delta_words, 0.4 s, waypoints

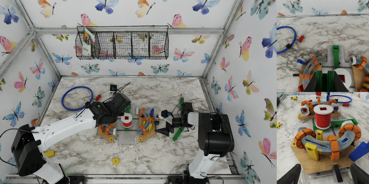R 114 809 419, -89 43 16, 17 -1 98, 90. L -121 667 455, -5 65 76, 100 6 2, 26. Camera 883, 0 78 63, 100 0 0

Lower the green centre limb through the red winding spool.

R near 1 tipnear 1 open 1 L right 40 up 3 near 4 tipaway 9 cw 1 tipright 3 close 26
